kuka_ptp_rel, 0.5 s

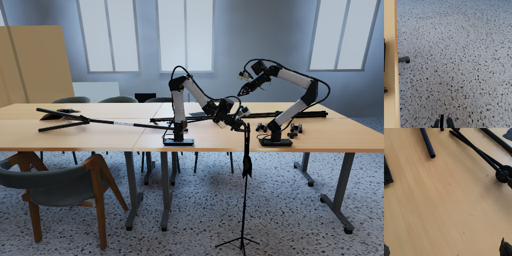R joints 58 48 67 -59 -3 -3, 116 -96 308, 35 69 -63, 89 -45 0, 92. L joints -112 86 40 19 -5 -2, -145 -98 149, -25 -86 -44, -96 28 0, 3. Camera -1335 174 594, 94 3 -34, 3 -100 -1

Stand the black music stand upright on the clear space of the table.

L: PTP_REL {A1 0.11, A2 0.33, A3 0.06, A4 0.58, A5 0.03, A6 0.06}
L: GRIP(0.0)
